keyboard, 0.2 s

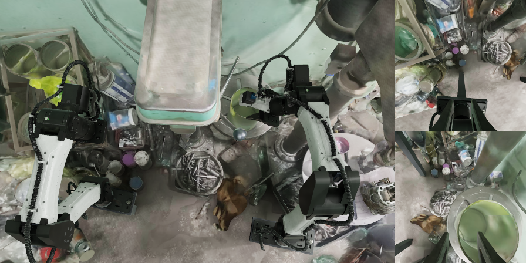R 170 862 383, -64 75 18, 14 -12 98, 37. L -303 845 304, 3 97 24, 99 0 -12, 23. Camera 1041, 0 94 34, 100 0 0

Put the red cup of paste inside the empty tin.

R> d28 f2 s26 k2 e9 l1
